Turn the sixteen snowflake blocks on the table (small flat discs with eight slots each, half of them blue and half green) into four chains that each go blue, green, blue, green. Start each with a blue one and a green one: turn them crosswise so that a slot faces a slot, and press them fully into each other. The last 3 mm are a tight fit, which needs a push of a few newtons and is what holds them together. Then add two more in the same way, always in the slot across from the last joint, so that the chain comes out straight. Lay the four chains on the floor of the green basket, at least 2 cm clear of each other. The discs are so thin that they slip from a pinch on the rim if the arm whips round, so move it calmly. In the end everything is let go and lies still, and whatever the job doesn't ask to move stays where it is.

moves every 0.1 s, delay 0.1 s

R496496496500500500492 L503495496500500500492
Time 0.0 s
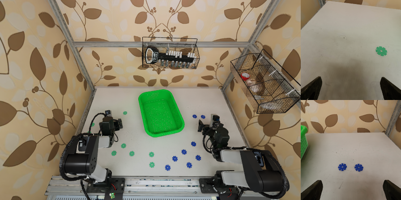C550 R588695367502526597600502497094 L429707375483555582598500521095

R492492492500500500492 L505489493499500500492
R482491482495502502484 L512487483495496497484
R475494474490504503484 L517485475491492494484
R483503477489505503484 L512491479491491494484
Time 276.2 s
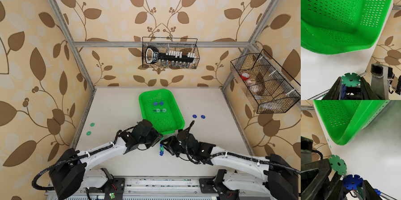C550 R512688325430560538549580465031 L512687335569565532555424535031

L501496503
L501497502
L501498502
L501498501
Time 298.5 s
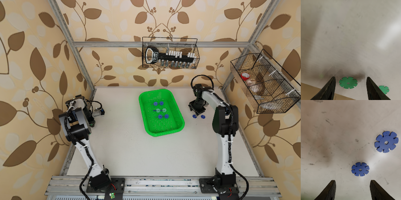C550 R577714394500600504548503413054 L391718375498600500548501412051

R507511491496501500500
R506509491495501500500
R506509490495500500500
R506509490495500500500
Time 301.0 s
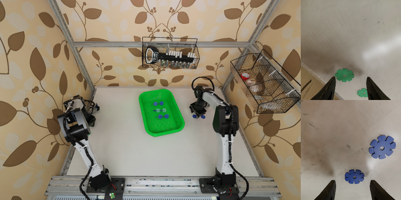C550 R579717392500600500548500412054 L389717373499600499589501454051

L492504502501478501500
L493504502501485501500
L494504501500491500500
L495504501500495500500
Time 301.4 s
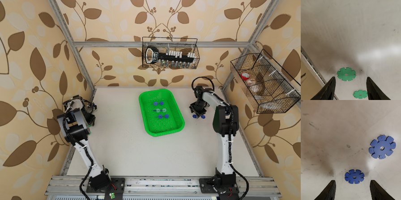C550 R579717392500600500548500412054 L388717373498600499596501472051

L495504500500497500500
L495504500
L496504501
L498504501
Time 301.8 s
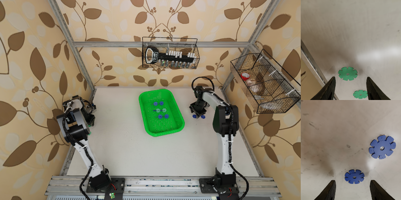C550 R579717392500600500548500412054 L387717373498600500597502475051

L499504501
L500504501
L500504501
L500504501
L500503501
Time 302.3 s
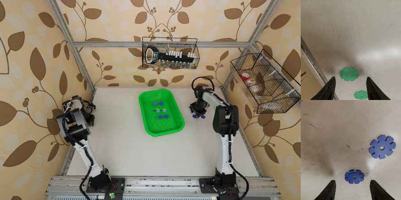C550 R579717392500600500548500412054 L387717373498600500597502475051

hold
L499498501
L500498501
hold
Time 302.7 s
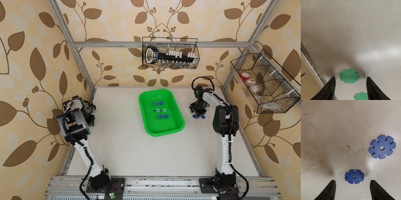C550 R579717392500600500548500412054 L387718373498600499597501475051

hold
L500499500505503504492
L499499500510505508492
L500498499514508512484
L498496500516510515484
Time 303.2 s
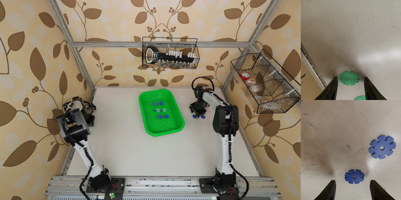C550 R579717392500600500548500412054 L387719373496600504596505474041

L495496503518510517484
L492497506518510518484
L492497507513508514484
L491498508509505511488
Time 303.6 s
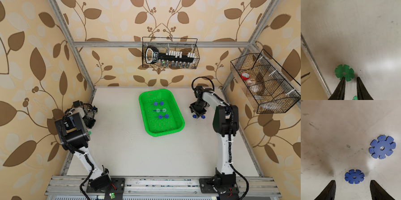C550 R579717392500600500548500412054 L388718371486597522592521468013

L492498507505503508495
L495498503503502506500
L497497501502501504500
L498498499501501504500
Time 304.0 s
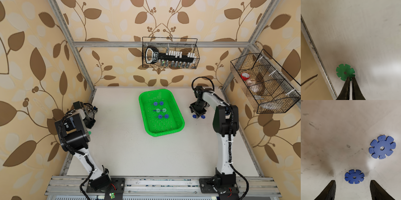C550 R579717392500600500548500412054 L386718373482595525591526467005

L499498499501501503500
L499498499
L500498499
L500498499
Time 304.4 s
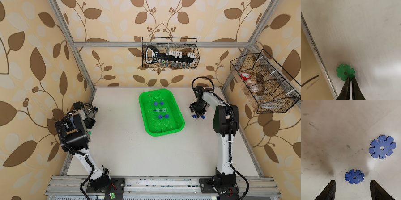C550 R579717392500600500548500412054 L386718373480594527590528466005

L500498499
L501498499
L501498500
L501498500
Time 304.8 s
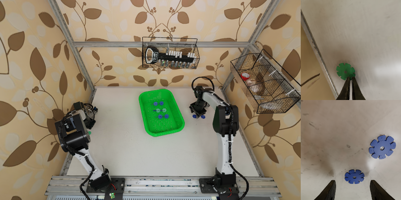C550 R579717392500600500548500412054 L386718373479594526589529466005

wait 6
L499497503497499502500
L498494506494498505500
L495494509493498507500
L492498511492497508500
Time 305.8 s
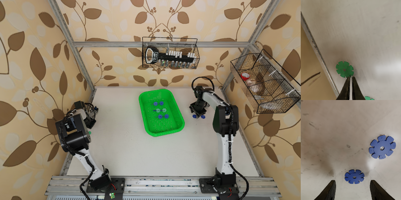C550 R579717392500600500548500412054 L386716373477594524588530465005

L491508505490495507500
L492514499491495505500
L494514496493496503500
L495510496495497502500
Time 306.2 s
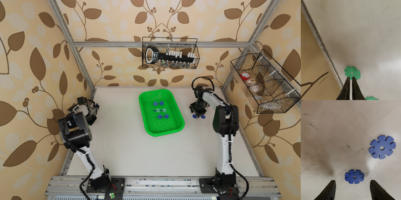C550 R579717392500600500548500412054 L386714376471594520587534464005

L495509499497497501500
L496509500497498500500
L496509501498498500500
L497508500
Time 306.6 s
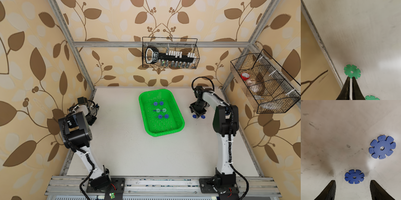C550 R579717392500600500548500412054 L385715376470594518587534464005

L498505499
L498501501
hold
hold
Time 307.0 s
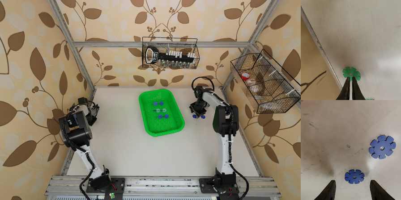C550 R579717392500600500548500412054 L385717376470594516587534465005

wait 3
L499501499
L498502499
L498504499
L499505500
L499505500
L499505499
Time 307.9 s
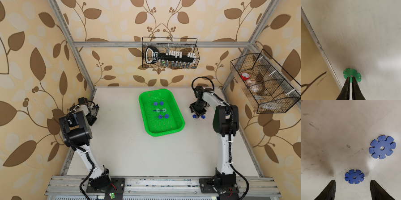C550 R579717392500600500548500412054 L384717376470594516587534465005

L500505499
L500506499
L500506498
L500506497
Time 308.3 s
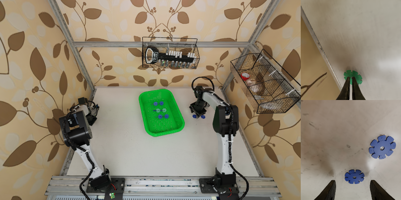C550 R579717392500600500548500412054 L384718377470594517587534465005

L501505496
L501504496
L501504496
L501504496
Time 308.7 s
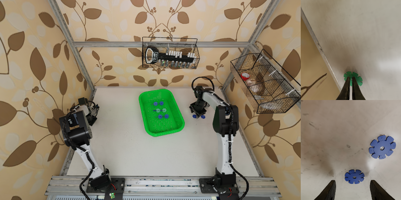C550 R579717392500600500548500412054 L384718377470594517587535465005

L501503496
L501503496
L505503494
L509503492
L512503489
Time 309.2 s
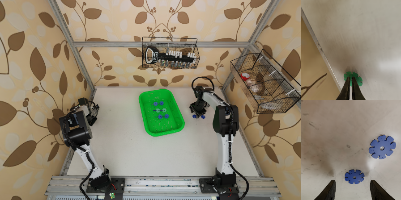C550 R579717392500600500548500412054 L384718377469593518587535466005

L516503487497500499500
L517503485496499498500
L520503483495499498500
L522503483495499497500
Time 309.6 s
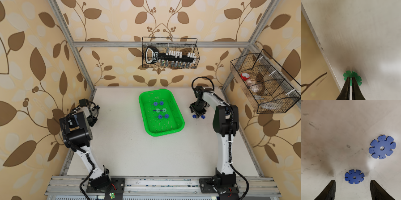C550 R579717392500600500548500412054 L385718376467592520586539467005

L523503483495499496500
L520503486496500496500
L516503488496500496500
L514497490496500496500
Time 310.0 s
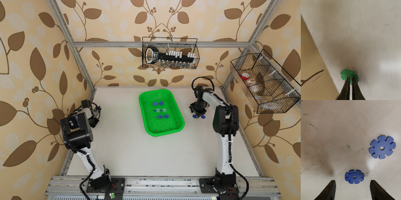C550 R579717392500600500548500412054 L388718374466592519586539467005

L513491490496500496500
L513484491496500496540
L511478492496500496540
L511481494497500496528
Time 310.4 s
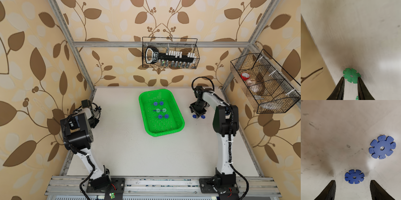C550 R579717392500600500548500412054 L389717372466593517586538466033

L509484499499500497507
L506484504
L505484506503500499500
L505484507503500499500
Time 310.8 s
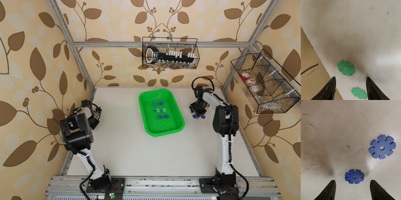C550 R579717392500600500548500412054 L390717369469594513587534465050

L505484507503500499500
L503484508504500500500
L501486508504500500500
L499492506503500501500
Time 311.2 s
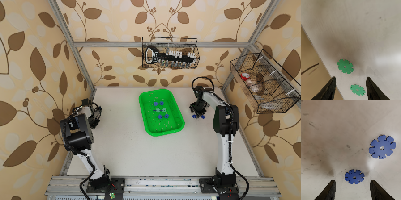C550 R579717392500600500548500412054 L391714370470594513587533465050

L499498503
hold
hold
L499502500
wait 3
L500502500
